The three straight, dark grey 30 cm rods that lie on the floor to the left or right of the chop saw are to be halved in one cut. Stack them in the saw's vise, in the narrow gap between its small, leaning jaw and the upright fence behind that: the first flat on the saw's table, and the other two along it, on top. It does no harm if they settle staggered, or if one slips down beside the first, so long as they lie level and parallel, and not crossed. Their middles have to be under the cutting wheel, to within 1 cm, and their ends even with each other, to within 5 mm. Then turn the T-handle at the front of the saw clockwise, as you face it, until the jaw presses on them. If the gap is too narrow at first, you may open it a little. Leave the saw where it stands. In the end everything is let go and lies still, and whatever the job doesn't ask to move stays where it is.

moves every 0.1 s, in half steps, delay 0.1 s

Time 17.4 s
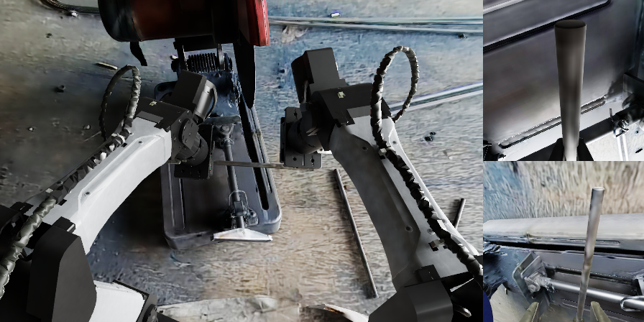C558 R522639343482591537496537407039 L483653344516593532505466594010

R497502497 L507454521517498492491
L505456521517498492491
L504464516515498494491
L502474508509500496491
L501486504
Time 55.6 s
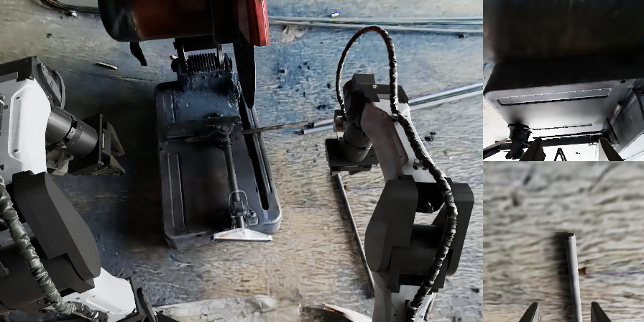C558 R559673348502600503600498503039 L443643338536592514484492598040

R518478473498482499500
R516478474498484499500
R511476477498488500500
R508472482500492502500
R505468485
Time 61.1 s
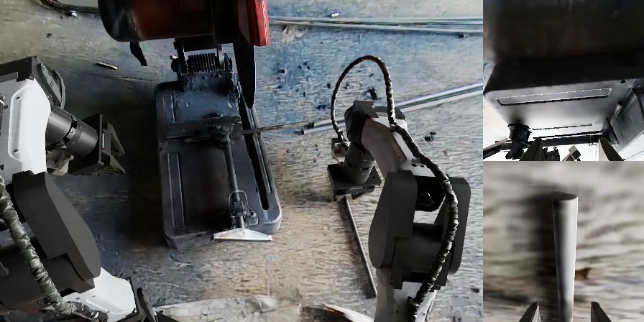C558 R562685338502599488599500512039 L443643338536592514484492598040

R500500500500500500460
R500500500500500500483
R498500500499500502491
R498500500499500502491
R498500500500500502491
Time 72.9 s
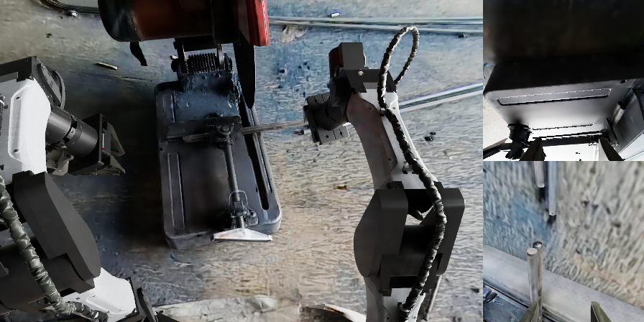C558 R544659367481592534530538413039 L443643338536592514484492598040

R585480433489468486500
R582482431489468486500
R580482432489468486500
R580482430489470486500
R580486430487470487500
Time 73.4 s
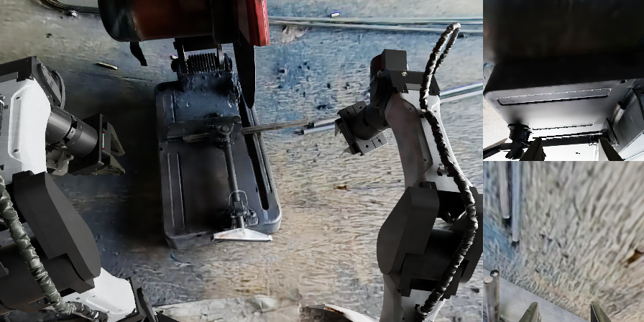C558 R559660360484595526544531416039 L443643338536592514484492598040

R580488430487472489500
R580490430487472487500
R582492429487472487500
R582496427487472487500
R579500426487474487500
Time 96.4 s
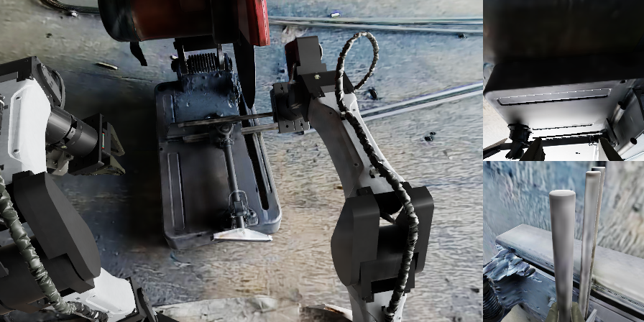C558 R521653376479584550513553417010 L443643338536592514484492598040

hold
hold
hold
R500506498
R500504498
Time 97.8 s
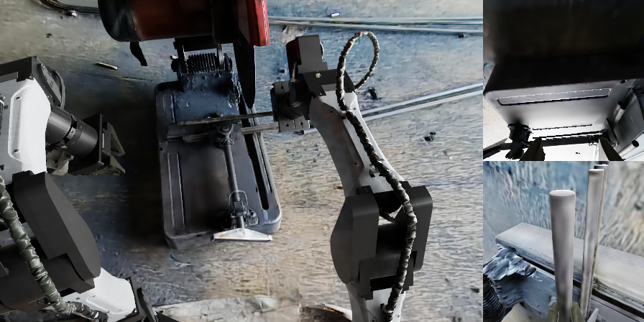C558 R521653377478584550513553416010 L443643338536592514484492598040

R500520502
R503518503
R503520505
R501522506498500499491
R503522505
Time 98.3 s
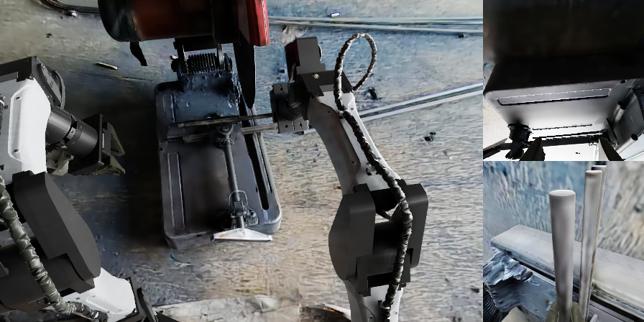C558 R521655377478585548513552415010 L443643338536592514484492598040

R503526505498500499491
R503528503495500497491
R502530501495500497490
R504528501
R504524499495500495491
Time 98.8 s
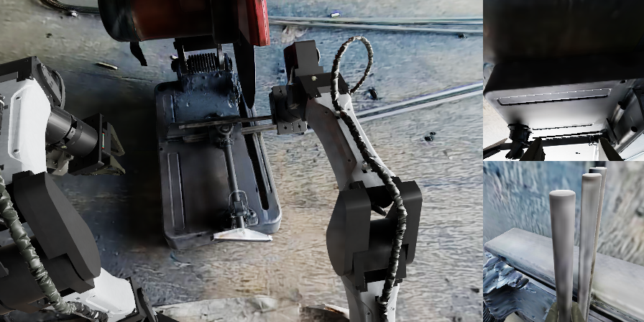C558 R521659378478585547513550415010 L443643338536592514484492598040

R504520499496500493491
R504520499496500493491
R504520499498500492491
R504518499498500492491
R504514499498500492491
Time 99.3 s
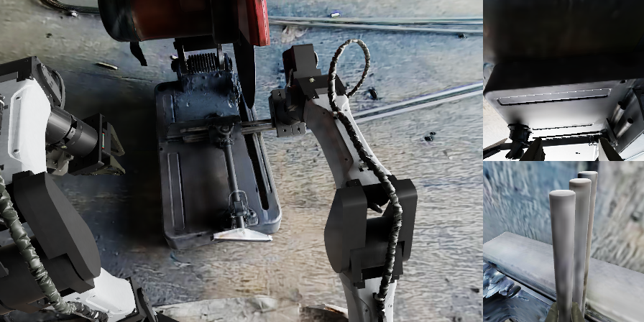C558 R521662378479587545513548414010 L443643338536592514484492598040

R504512499499500494491
R504510499499500494491
R502506500
R502506500
R502506500
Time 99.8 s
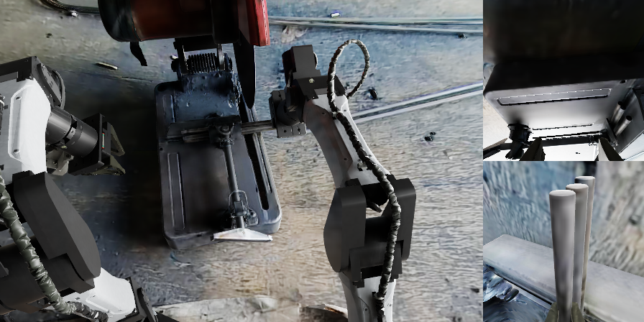C558 R521663378480587545514548413010 L443643338536592514484492598040

R504506499
R502504500
hold
hold
hold
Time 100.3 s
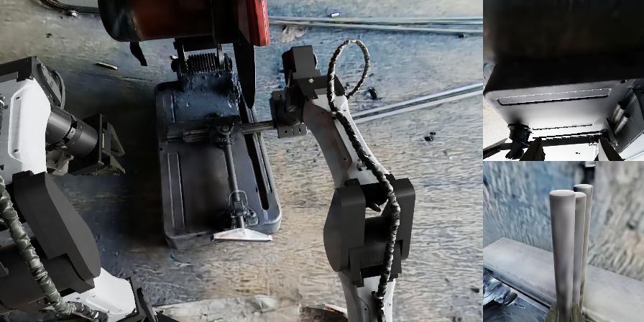C558 R522663378482588545515547413010 L443643338536592514484492598040

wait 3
R496504499
R492506500
R492506500500500500514
R492506500500500500513
R492506500500500502511
R496508499
R501508498
R503510495
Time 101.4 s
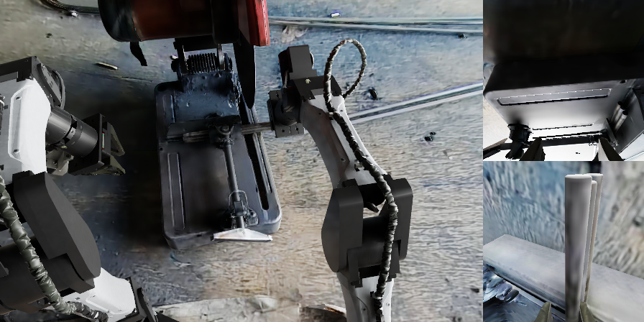C558 R521663379482587546515549414022 L443643338536592514484492598040

R505494486496502501518
R505478478496502501518
R516448463498502500510
R527420448
R532408427507504496500
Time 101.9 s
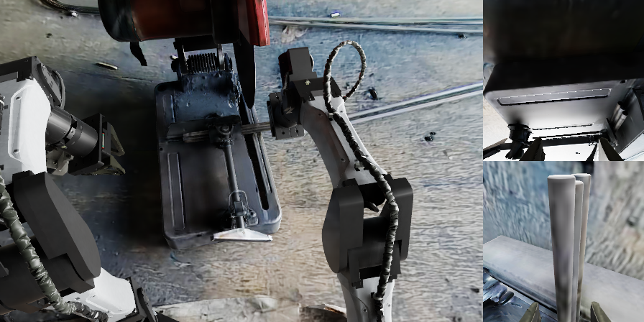C558 R521663377482588544515547413039 L443643338536592514484492598040

R534406418519506492500
R536424419522508489500
R534436434531510484500
R531448441535512483500
R530456433537512481500
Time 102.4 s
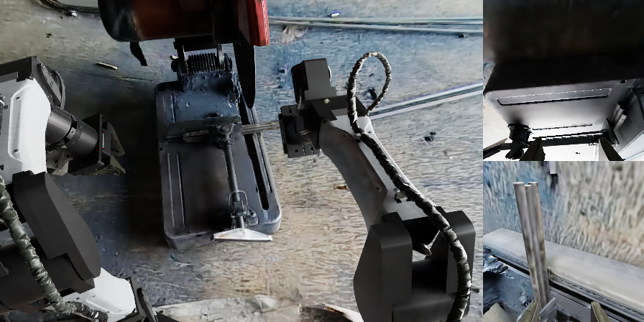C558 R527653359487586549515551415039 L443643338536592514484492598040

R519454460532510486500
R518450465537510489500
R521452458539512491500
R522462429538512489500
R516456455533510490500
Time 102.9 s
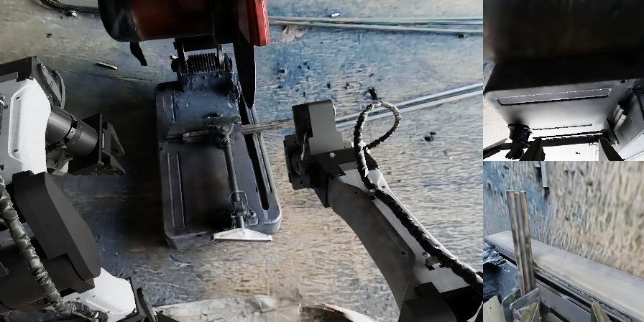C558 R530652342496578563517562424039 L443643338536592514484492598040

R513450460537510493460
R514456456542510496460
R515470433540510497483
R510462430545510500500
R505452435550510503500
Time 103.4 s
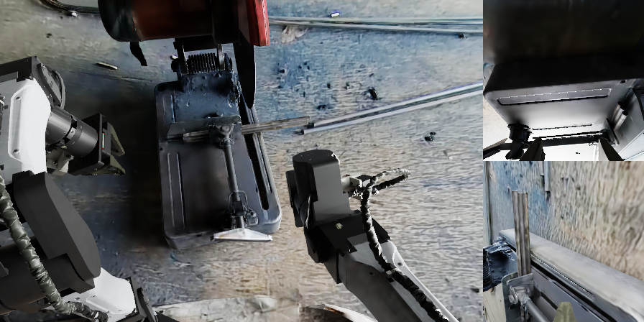C558 R530649330499566575518574435000 L443643338536592514484492598040

R506458445546508504500
R501464444546508504500
R498468441548508505500
R497472443542508504500
R490476447543508506500
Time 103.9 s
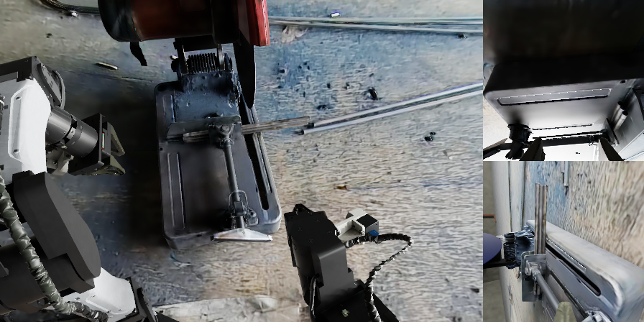C558 R527648315497547588518587454000 L443643338536592514484492598040

R480480451543508506500
R482490459534508504500
R479496472528510504500
R479492489526510504500
R477502491521510503500
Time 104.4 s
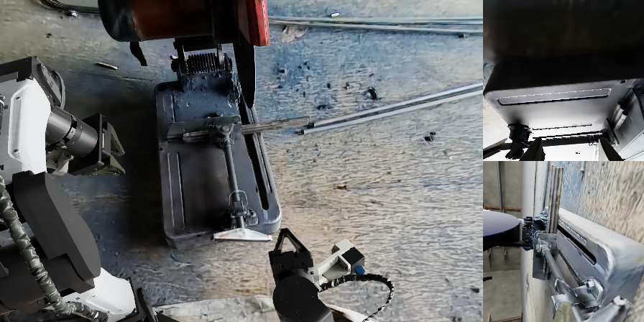C558 R520649305493530595519594471000 L443643338536592514484492598040

R490498494515510505500
R495492497514510505500
R494486499514508507500
R491500496511506504500
R493504496509506502500
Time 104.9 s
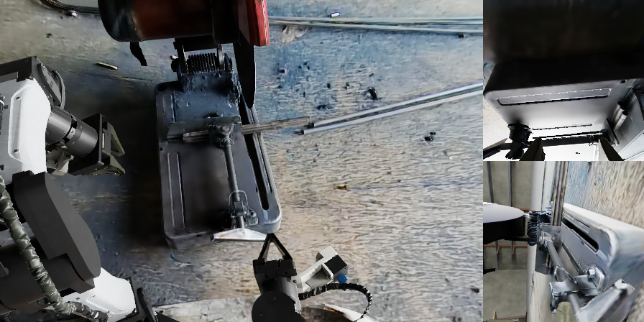C558 R514652304494525597519595476000 L443643338536592514484492598040

R497502495509506502500
R497498497507506503500
R499500496507504503500
R499502496504504501500
R501502496504504501500
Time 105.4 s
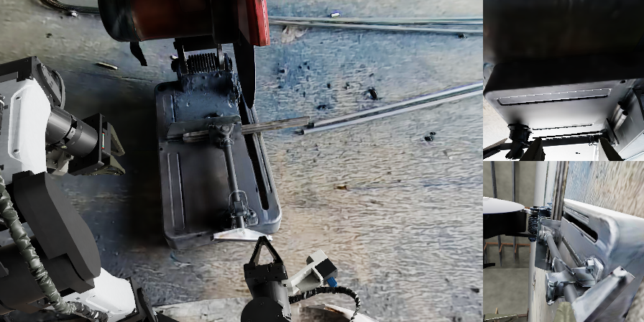C558 R511654304493523597519596479000 L443643338536592514484492598040

R505500495504504501500
R508498498504506501500
R512498497502506500500
R512500497
R512500497
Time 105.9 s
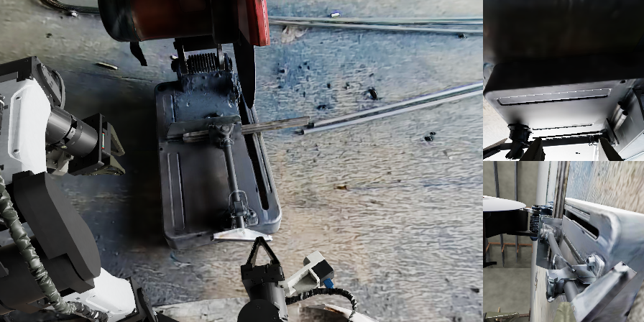C558 R510654304493522597519596480000 L443643338536592514484492598040

R510500498
R509500496
R507500496
R505502497
R504504499
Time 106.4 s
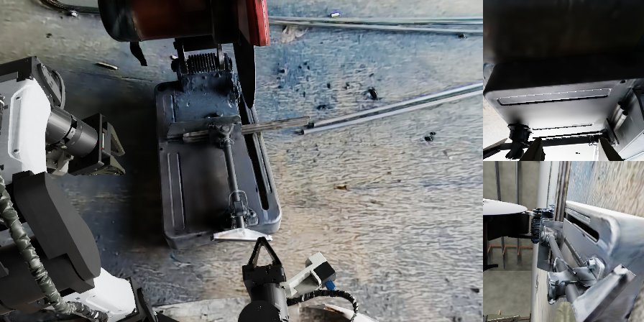C558 R511654303495521598518596480000 L443643338536592514484492598040

R502504500
hold
hold
hold
hold
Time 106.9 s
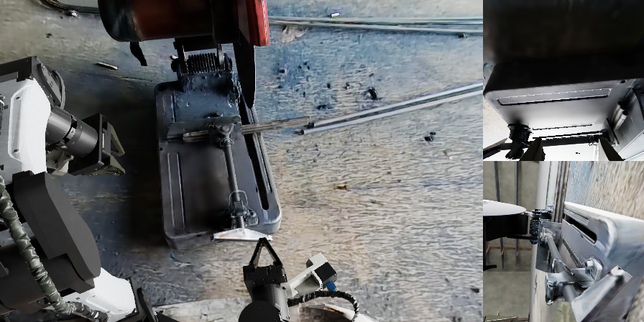C558 R511654303495521598519596480000 L443643338536592514484492598040

hold
R498500517
R496500534
R492500551
R482492562503496503500
R483510549505492505500
R491534531507490504500
R483554514507490504500
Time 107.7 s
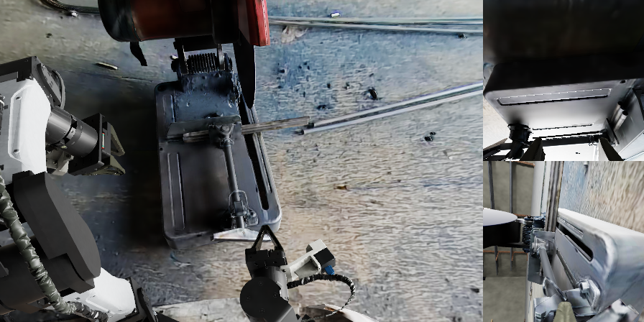C558 R513661311498525597520595476000 L443643338536592514484492598040

R470554505510492506500
R447544500508492506500
R430524498511494510500
R416486499516498515500
R409474499513500513500
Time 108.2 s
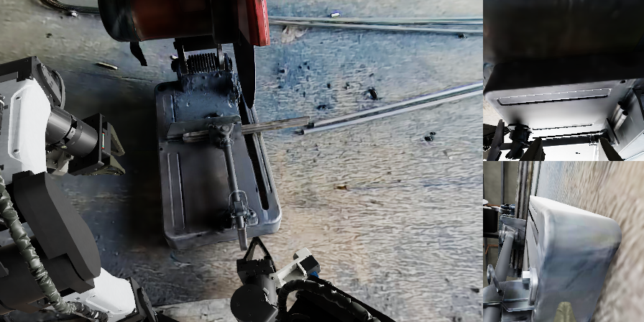C558 R507674310496527596524594475000 L443643338536592514484492598040

R418454499511502512500
R430446500506504509500
R463434499501506504500
R483426498500508498500
R505418505500506500500
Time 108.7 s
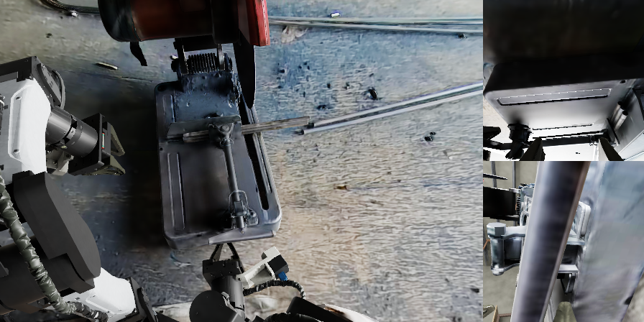C558 R492665309493522597520596480000 L443643338536592514484492598040

R521412511502506501500
R546432514
R565460515499504494500
R573500514495498489500
R577522513495498489500
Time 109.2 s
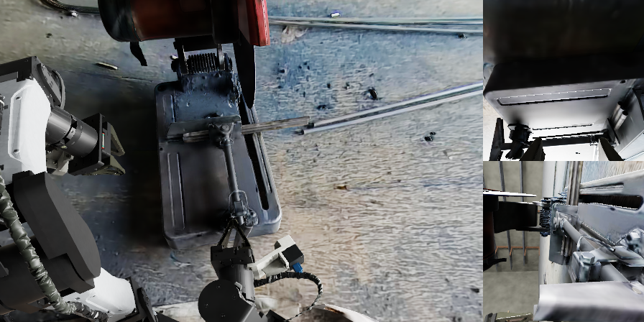C558 R499649310495519598514597482000 L443643338536592514484492598040

R562544512496496491500
R546552512499492496500
R514558509502490500500
R496564507504490501500
R471566501504492501500
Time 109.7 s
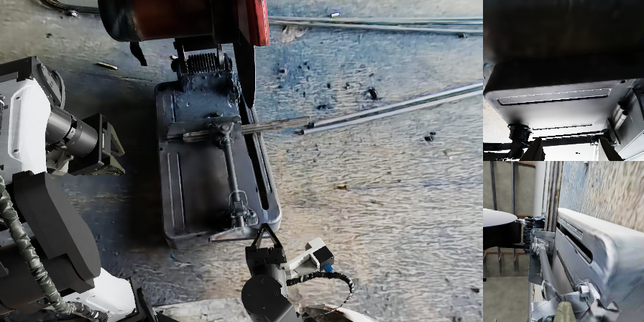C558 R512661312498523597519596477000 L443643338536592514484492598040

R454556498507492503500
R432520500512494509500
R416494501515498513500
R414466502514502515500
R419458498511504512500
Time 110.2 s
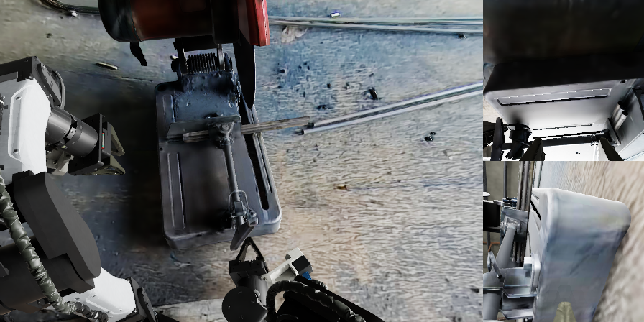C558 R503673310495525597524594477000 L443643337536592514484492598040

R432442500506504509500
R452430499503506505500
R485422499500506500500
R503416503500506500500
R527418510
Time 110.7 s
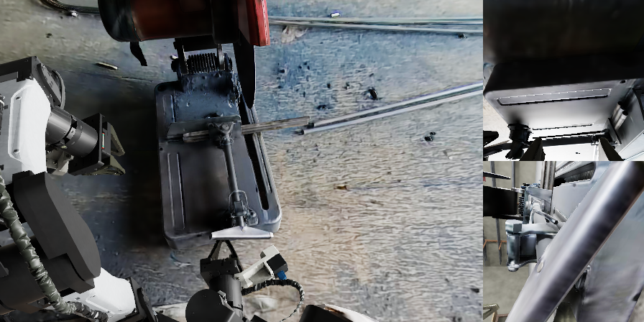C558 R492662309493522597520596480000 L443643337536592514484492598040

R542428513
R563466516499504494500
R573496514495498489500
R575528511495496489500
R569542513496496491500
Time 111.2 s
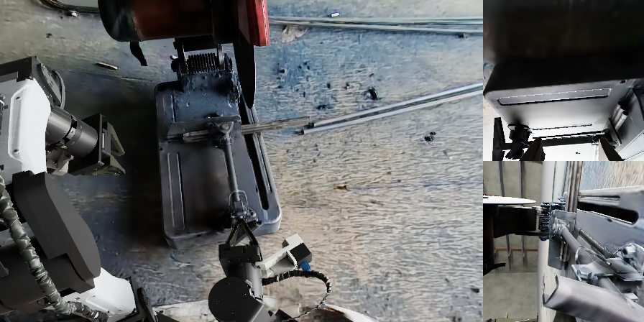C558 R503650311496520598515597481000 L443643337536592514484492598040

R544556510499494494500
R519558510502490500500
R489564507504490501500
R474568502504490501500
R449548500507492504500
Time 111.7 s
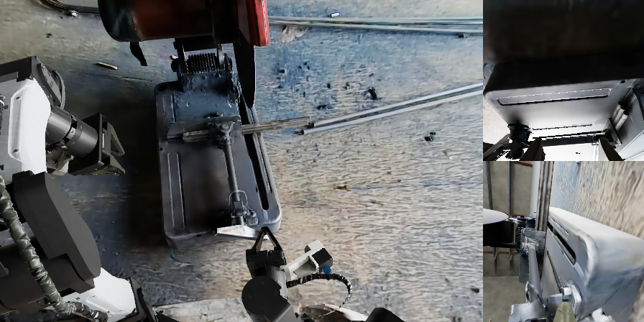C558 R513668312499527596522594474000 L443643337536592514484492598040

R430522498512494509500
R414486500516498515500
R414474500513502513500
R420454500511502512500
R430446500506504509500
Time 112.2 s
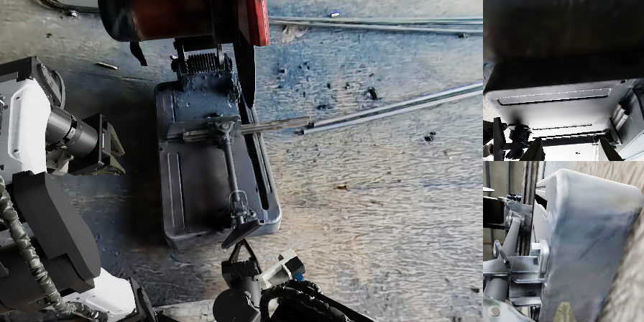C558 R499672310494523597522595479000 L443643337536592514484492598040

R459432499503506503500
R481426498500506500500
R507422503
R523416509
R529434512
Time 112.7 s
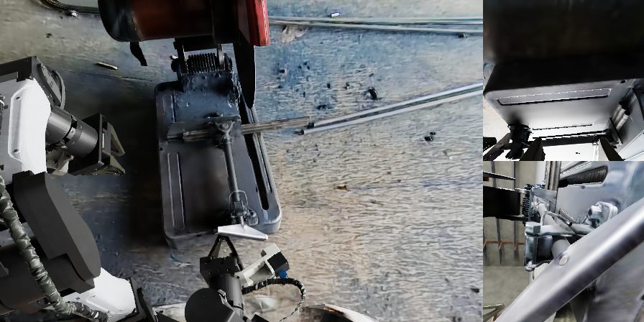C558 R492659308493522597519596480000 L443643337536592514484492598040

R530462513
R525490511499502494500
R520502506496500493500
R520500506498498492500
R522498505498500492500
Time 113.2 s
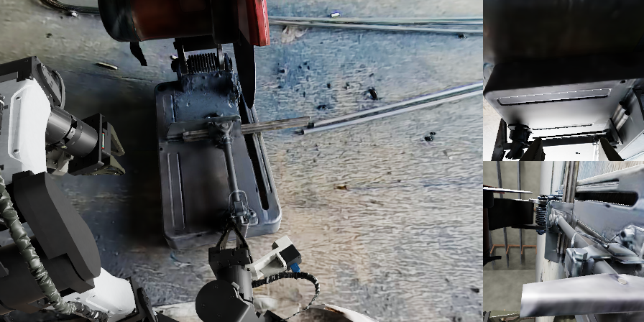C558 R497651310494520598516597481000 L443643337536592514484492598040

R524496507498500492500
R522496507499500494500
R518496506
R511498504
R507500503
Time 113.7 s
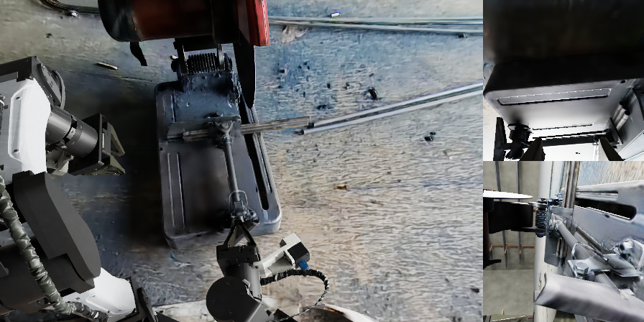C558 R500650310494521598517597480000 L443643337536592514484492598040

R505500503
R505502503
R505500503
R505500503
R505500503
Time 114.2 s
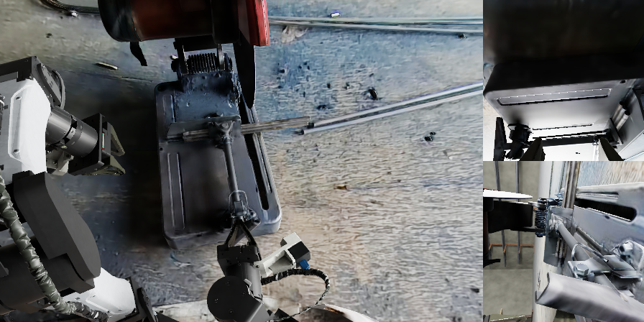C558 R500650311494521598518596480000 L443643337536592514484492598040

R502500501
hold
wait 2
R483506496
R466512494
R453522493
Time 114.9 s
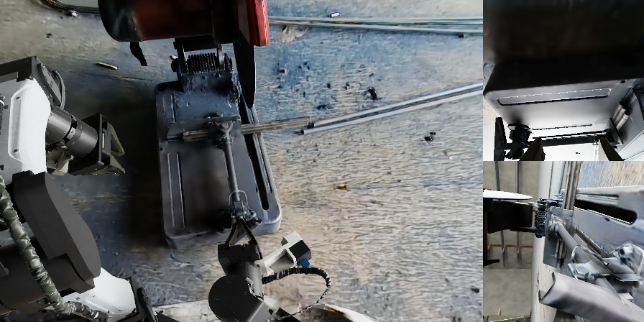C558 R500651311494521597519596480000 L443643337536592514484492598040

R447528494
R463512484504504507500
R479496472507504511500
R495484462507504513500
R507484459505504513500
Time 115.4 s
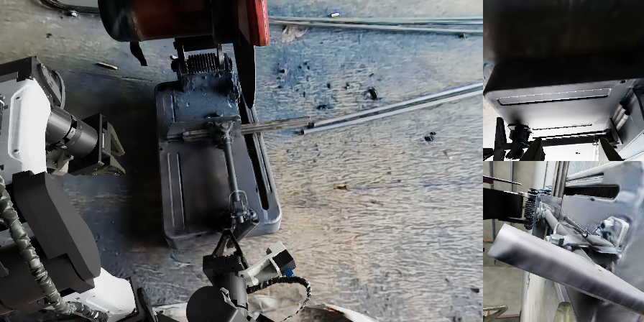C558 R494656307494523597524595479000 L443643337536592514484492598040

R513484466505504511500
R517486475502504510500
R518494481501504506500
R519498483
R513496485
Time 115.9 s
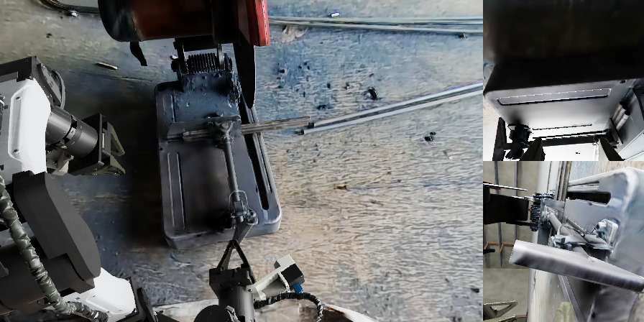C558 R498654302495521598521596480000 L443643337536592514484492598040

R511496485
R511494487
R511496487
R507498488
R502500491501500504530
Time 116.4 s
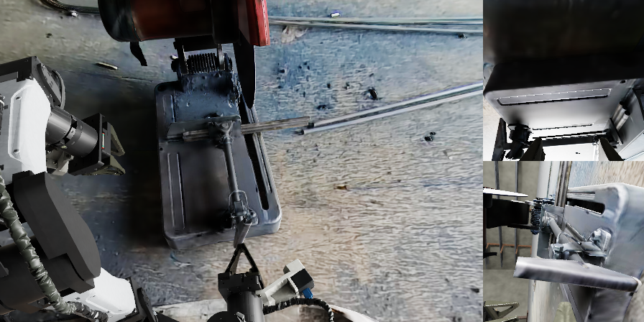C558 R501653300495521598521596480000 L443643337536592514484492598040

R499500494501500504530
R495498495501500504520
R493498496
R493496496
R495498497
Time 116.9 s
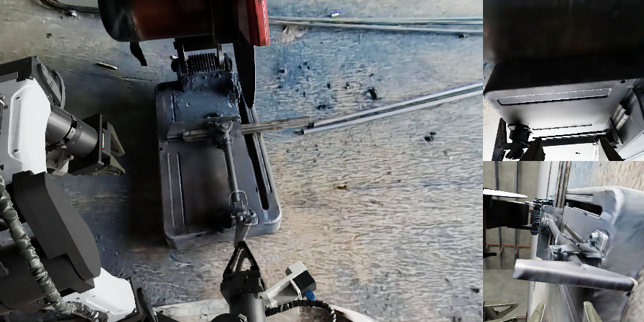C558 R502654299495521598521596480029 L443643337536592514484492598040

R498498499
hold
hold
hold
hold
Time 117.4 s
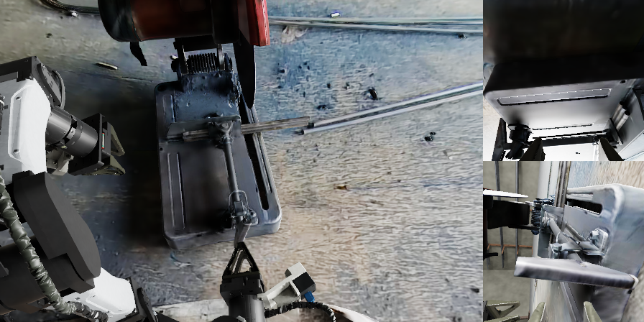C558 R502654299495521598519596480029 L443643337536592514484492598040

hold
hold
hold
hold
hold
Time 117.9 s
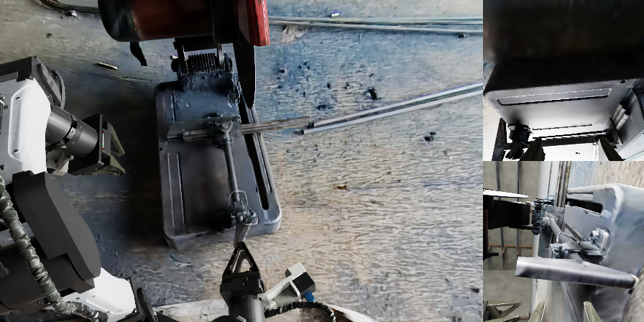C558 R502653299495521598519596480029 L443643337536592514484492598040

hold
hold
hold
hold
hold
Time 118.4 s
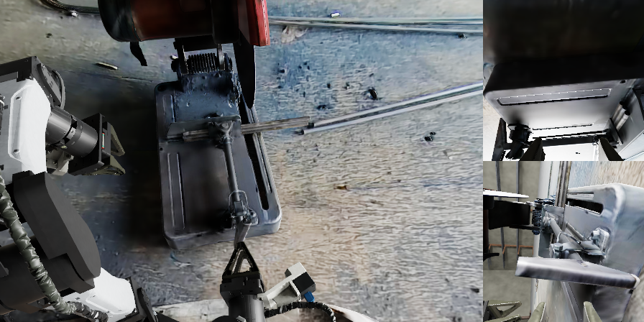C558 R502653299495521598519596481029 L443643337536592514484492598040

done
